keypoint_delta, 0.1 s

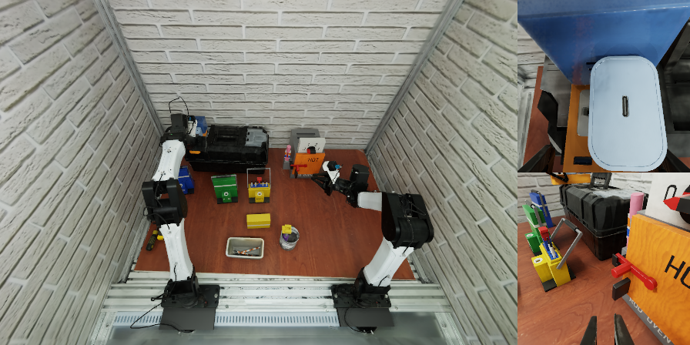R 254 740 558, -82 23 53, 54 -1 84, 13. L -287 678 706, 3 72 69, 100 2 -6, 79. Camera 885, 1 78 62, 100 -1 0

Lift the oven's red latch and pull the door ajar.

R502500500502500505498500497 L499491491505500499496501500
